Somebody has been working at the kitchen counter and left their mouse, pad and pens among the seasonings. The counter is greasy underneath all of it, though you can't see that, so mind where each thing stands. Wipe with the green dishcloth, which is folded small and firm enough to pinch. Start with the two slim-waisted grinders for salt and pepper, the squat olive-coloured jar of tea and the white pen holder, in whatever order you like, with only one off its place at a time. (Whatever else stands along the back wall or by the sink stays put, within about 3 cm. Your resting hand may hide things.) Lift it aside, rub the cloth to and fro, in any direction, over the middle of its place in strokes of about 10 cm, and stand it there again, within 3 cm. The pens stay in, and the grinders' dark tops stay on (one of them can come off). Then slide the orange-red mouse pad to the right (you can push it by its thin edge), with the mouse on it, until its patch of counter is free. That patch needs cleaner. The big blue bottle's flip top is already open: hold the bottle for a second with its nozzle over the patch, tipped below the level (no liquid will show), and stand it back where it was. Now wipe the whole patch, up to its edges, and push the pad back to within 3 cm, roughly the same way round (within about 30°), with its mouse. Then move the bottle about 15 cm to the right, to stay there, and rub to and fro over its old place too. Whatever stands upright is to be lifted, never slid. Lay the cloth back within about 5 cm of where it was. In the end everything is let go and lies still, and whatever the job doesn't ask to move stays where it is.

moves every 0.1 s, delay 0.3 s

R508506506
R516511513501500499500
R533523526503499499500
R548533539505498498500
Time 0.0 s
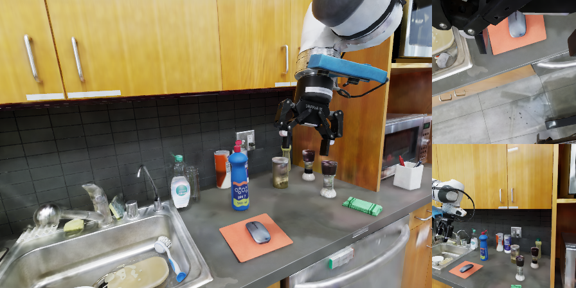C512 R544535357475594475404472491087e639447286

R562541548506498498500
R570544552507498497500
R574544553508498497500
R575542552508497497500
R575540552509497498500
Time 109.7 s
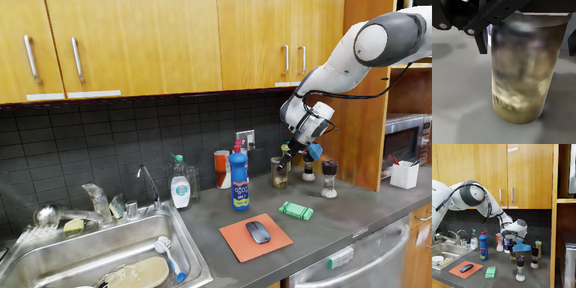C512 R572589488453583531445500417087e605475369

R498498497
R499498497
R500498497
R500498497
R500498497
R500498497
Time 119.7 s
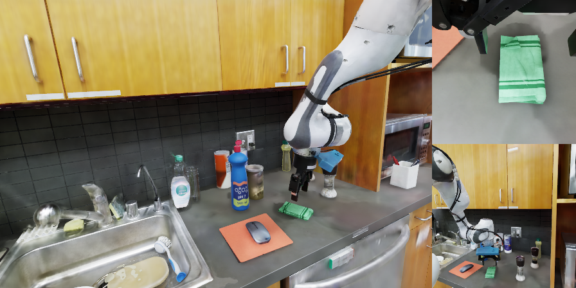C512 R570595424491599510430501428087e603453337

hold
hold
hold
hold
hold
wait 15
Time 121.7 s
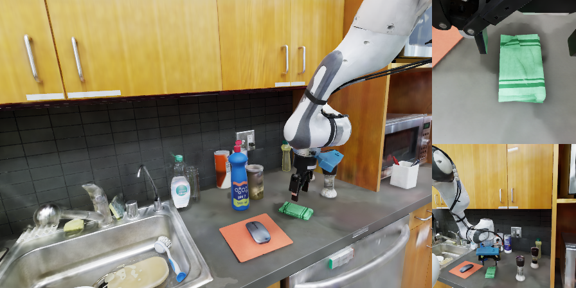C512 R570596424491599509430500428087e602454338

R498508501
R496515503500501501500
R495530504
R494543507
R495543509
R497539510
R498526510
R498513509503501501500
R499504508503501501500
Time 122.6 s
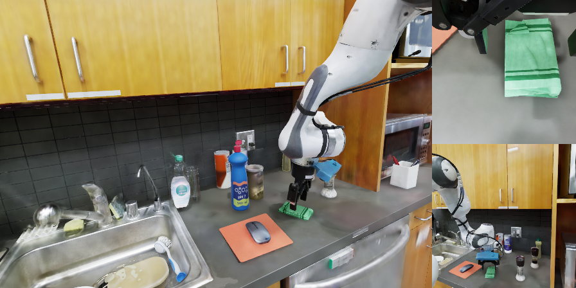C512 R568606423491599507430499429087e597458343

R499500506503501502500
R500499505503501502500
R500499504503501502500
R501500503
hold
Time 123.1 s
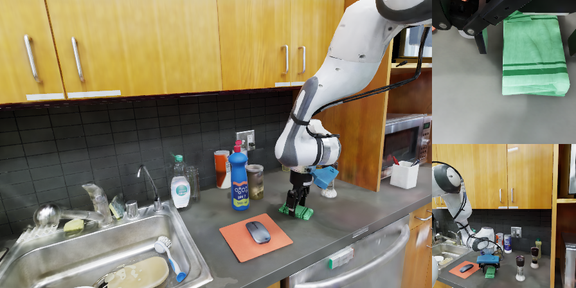C512 R568611425492599507430499429087e593462346

R502501499
R502501498
R501501497
R501500498
hold
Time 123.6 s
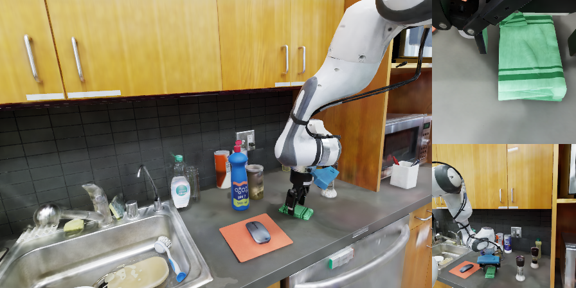C512 R567610426490599510429500429087e594462347

hold
hold
hold
R500499500500500500460
R500499500500500500460
R500499500500500500460
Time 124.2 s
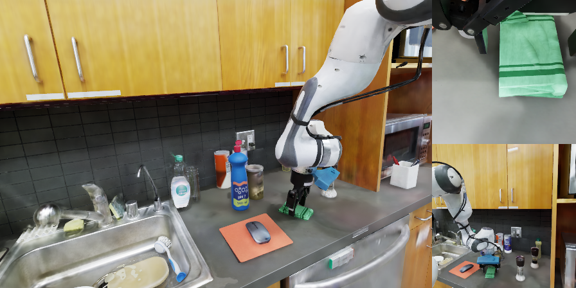C512 R568611426490599510429500429087e594462347

R500499500500500500460
R500499500500500500460
R500499499500500500460
R500499499500500500460
R500499499500500500460
